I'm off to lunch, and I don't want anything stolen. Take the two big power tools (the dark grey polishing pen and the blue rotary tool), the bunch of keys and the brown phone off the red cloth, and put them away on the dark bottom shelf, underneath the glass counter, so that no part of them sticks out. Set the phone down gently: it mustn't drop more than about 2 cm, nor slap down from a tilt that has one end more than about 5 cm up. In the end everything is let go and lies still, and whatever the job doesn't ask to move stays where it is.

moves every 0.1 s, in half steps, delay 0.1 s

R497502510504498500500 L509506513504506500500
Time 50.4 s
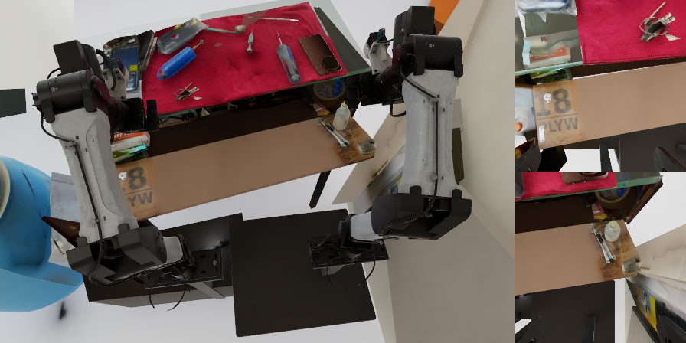C562 R560636372494589546599500513095 L425636356496588548600499510095

R495504522508498500500 L519510523506512502500
R490508541514494503500 L534518544512524505492
R485510555520492505500 L547520561518532505492
R478510575528490506500 L550518573524540505491
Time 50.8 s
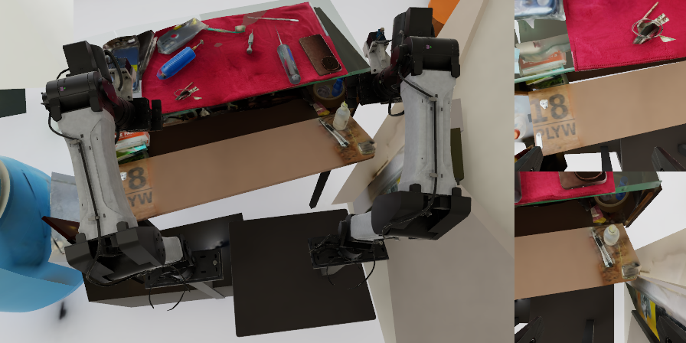C562 R561638376494587549599499513095 L429640361499587550600500501087

R471508588534486508500 L551510581530544504495
R468504598537486510500 L547504587532546502493
R468498604541486510500 L547502589532548500495
R468498610541484510500 L543502589530550498493
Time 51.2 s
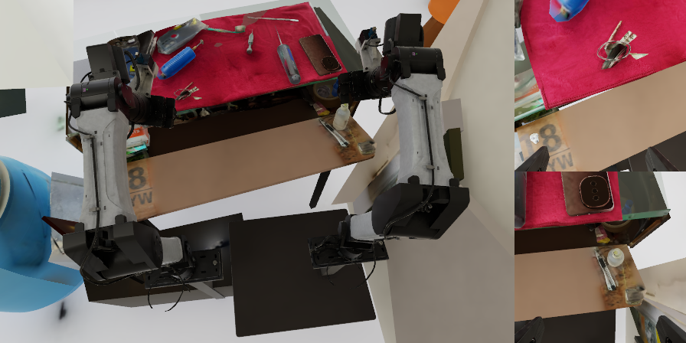C562 R558642386490581558599500517095 L435643370507581558599502484080

R466500612541484512500 L541502584530552496495
R466498610541484512500 L538498578530552494493
R466494600539484512500 L532498570529550492500
R472486576533488510500 L525494552525542491500
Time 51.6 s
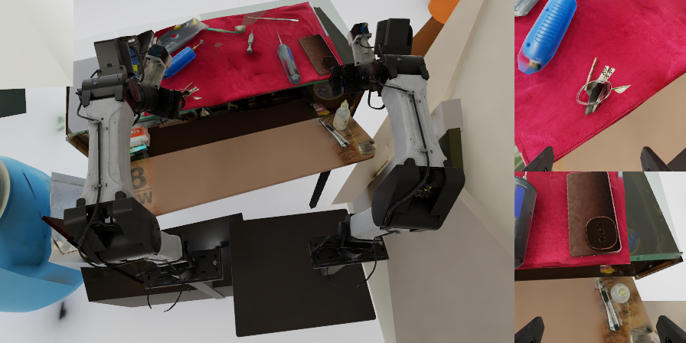C562 R555646401483571569597501523095 L440645382523574563593503463072

R474482567531488510500 L516492543521538491500
R477484557527490510500 L514488537521536489500
R477490553524490509500 L512486535519534489500
R480494539518492507500 L510480527517528491500
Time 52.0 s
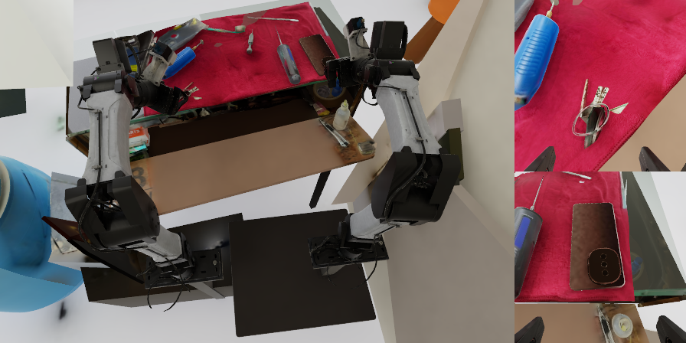C562 R552646410478561576596501527095 L441647389536569563586502449071

R480494533514494507500 L511476523516524493495
R482494529514494507500 L509476519516522493495
R482496529512494507500 L507480516515520491500
R484500527510494507500 L505484516513520491500
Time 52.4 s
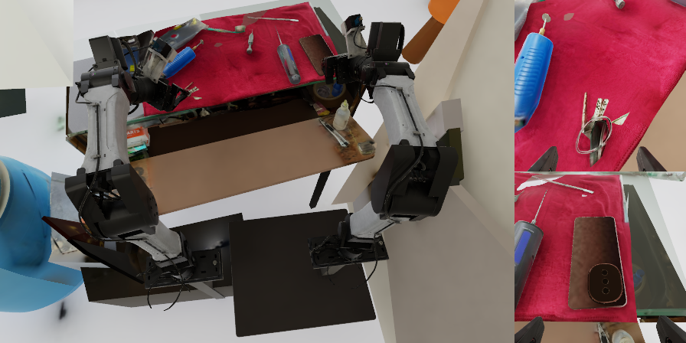C562 R551646414476556579596501529095 L442646392543565563581503441067

R485500519508494506500 L505484512510516493500
R485500519508494506500 L505482512510516493500
R485500519508494506500 L505482512508516492500
R485500517508494506500 L503484510508514492500
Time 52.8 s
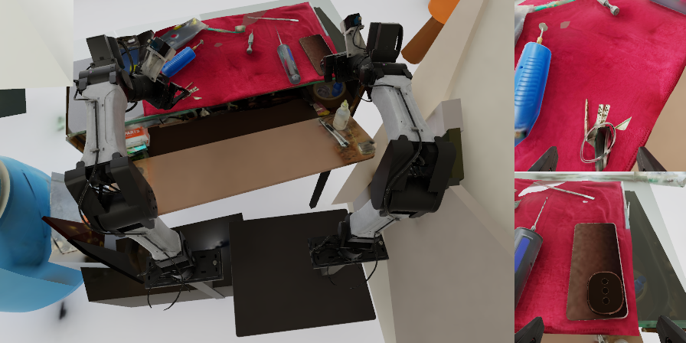C562 R551646417474553581595501530095 L442645394548562562577503437067

R487502513506496504500 L504488504504510492500
R488500507504496504500 L506492496502508494500
R490498505 L506492496502506494500
R490500505 L506492496500506494500
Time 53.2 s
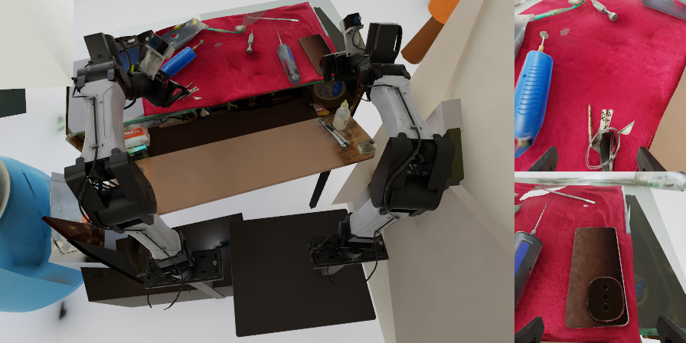C562 R550646418473551582595501530095 L442645395550560562576504435067

R488500505 L506492496500506494500
R490500505 L504492496500506494500
R490500505 L504492498500504494500
R490500505 L504492498500504494500
R490500505 L504494498500504494500
R490500505 L504494498500504494500
R490500503 L504494498500504494500
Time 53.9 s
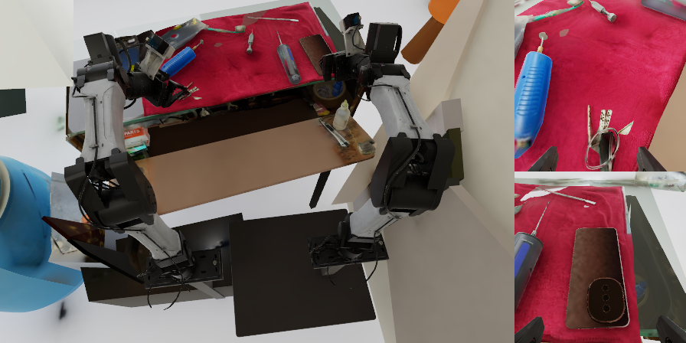C562 R550646418473551582595501531095 L442645395551560562575504434067

R492500502 L504494498500504494500
L504494498500504494500
L504494498
L502496498
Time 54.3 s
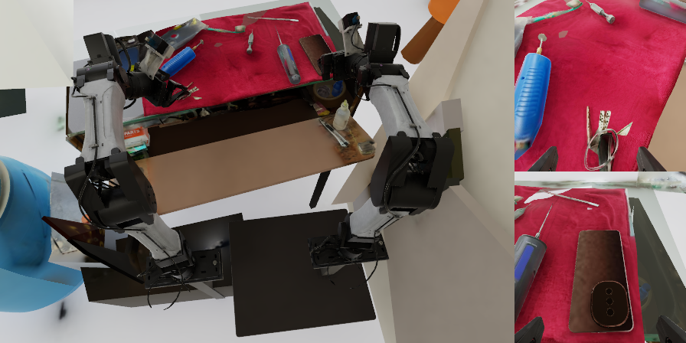C562 R549646419471550582595502532095 L442644395552559562575503434067

L502496498
hold
hold
hold
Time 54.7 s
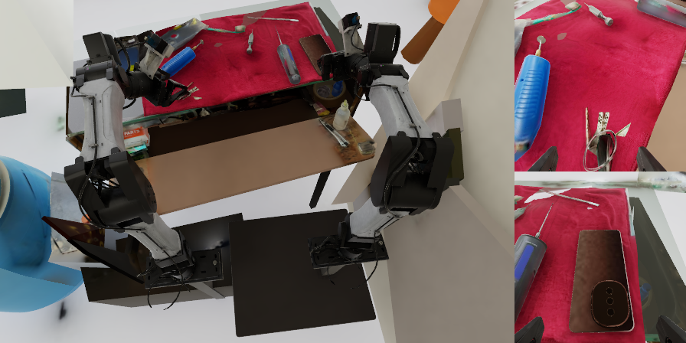C562 R549646419471550582595502532095 L442644395553558562574502433067

hold
hold
R495504514 L502506500500496500500
R492508530 L504512502500490500500
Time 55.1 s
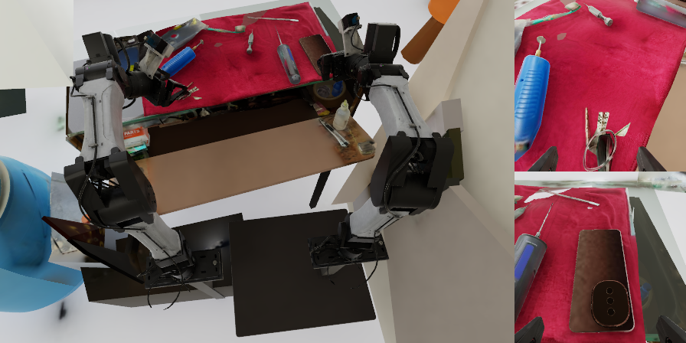C562 R549646419471550582595502532095 L442644395553558561574502433067

R490524539 L508530504500488500500
R491530546 L510544507500486502500
R496524536506502498500 L508540506504488504500
R500522528508502498500 L506532508508490504500
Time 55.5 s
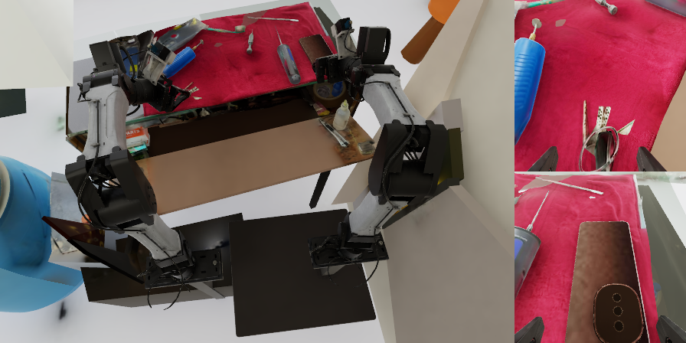C562 R546653423469553579594504534095 L443651395552559561577499436067

R505526518508502498500 L502526508510492505500
R507534512504504498500 L500524508510494505500
R507532510 L502516506510494505500
R507524510 L502520502504494504500
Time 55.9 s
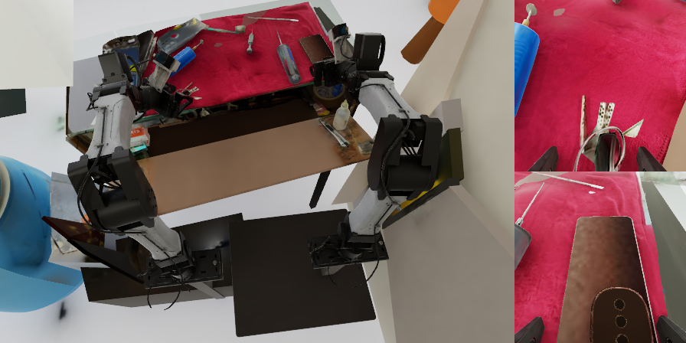C562 R545658425469551580594504534095 L443656396551558564577501437067

R508518506 L502520498500494504500
R508518504 L502518496496494502500
R508520502496504498460 L502518494496494502460
R508520500496502498460 L502518494494494502460
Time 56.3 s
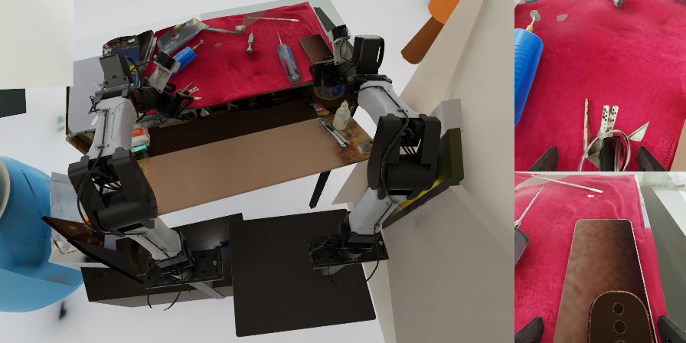C562 R545658426469548582594503534086 L443656397551556566577504437058

R506520500494502498460 L502518492494494502460
R506520500494502498460 L502518492494494502460
R506520500494502498460 L502518492494494502460
R506520500494502498460 L502518492494494502460
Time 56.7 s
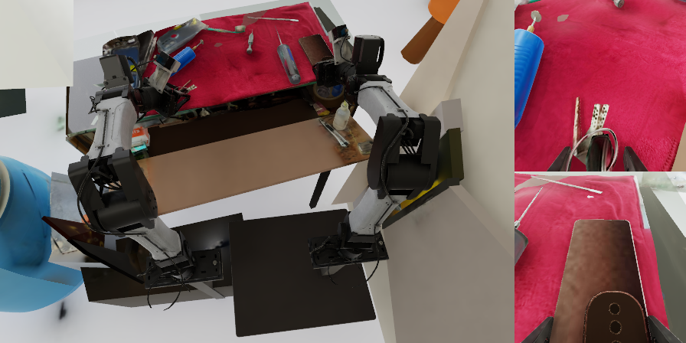C562 R546658426469548582594503534076 L443656397551556566578504437045

R506496500494502498490 L502502492494494502490
R506474500494502498490 L502486492494494502490
R509430490494502498490 L503454490494496502490
R511388483 L503422486494496502490
